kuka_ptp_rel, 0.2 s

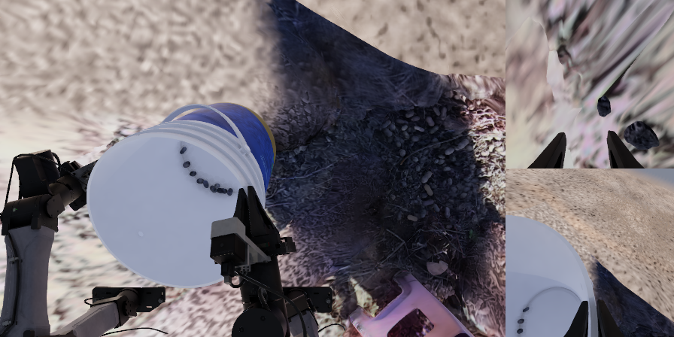R joints 28 73 97 -43 18 -12, 352 -100 441, 93 15 -32, 25 -92 29, 10. L joints 12 99 72 -51 2 67, 346 303 73, 19 2 -98, -81 -57 -17, 41. Camera 428 -104 948, -7 -1 -100, 0 -100 1

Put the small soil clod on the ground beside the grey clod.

R: PTP_REL {A1 -7.03, A2 5.03, A3 5.02, A4 -3.07, A5 -7.39, A6 0.81}
R: GRIP(0.0)
L: PTP_REL {A1 0.02, A2 -0.41, A3 2.69, A4 -3.29, A5 0.00, A6 0.04}
L: GRIP(41.2)
